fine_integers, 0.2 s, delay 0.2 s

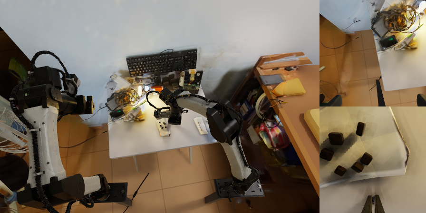R 344 -42 13, 0 0 -100, 99 -15 0, 4. L 275 355 301, 47 -1 -88, 1 -100 2, 94. Camera -106 37 848, 56 0 -83, -3 -100 -2
34378,-4224,1302,23803,20456,-51,443,27474,35454,30111,30350,151,7498,9400

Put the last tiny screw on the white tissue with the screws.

34283,-4689,3436,23785,20441,-224,0,27468,35453,30125,30346,152,7505,9400
